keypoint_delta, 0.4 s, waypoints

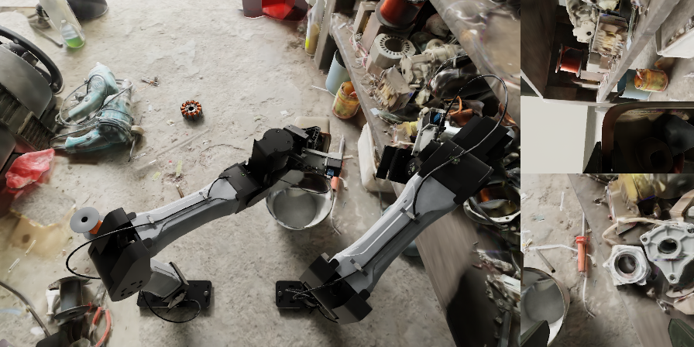R 329 528 319, 15 80 57, 96 1 -27, 92. L 142 533 420, 67 14 73, 4 97 -22, 8. Camera 858, 1 87 49, 100 -2 0

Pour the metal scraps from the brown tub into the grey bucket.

R500500500500500500500500500 L484538473524457481527470467
